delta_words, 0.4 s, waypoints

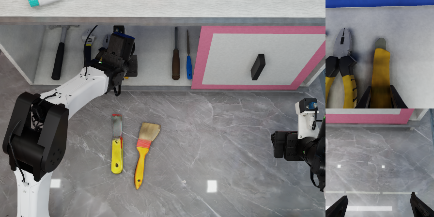R 337 758 262, 0 82 57, 100 0 0, 92. L -129 816 542, 2 74 67, 100 0 -3, 28. Camera 879, -1 91 42, 100 1 0

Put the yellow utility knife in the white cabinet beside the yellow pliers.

R right 0 open 1 L up 3 near 2 tipaway 0 open 20
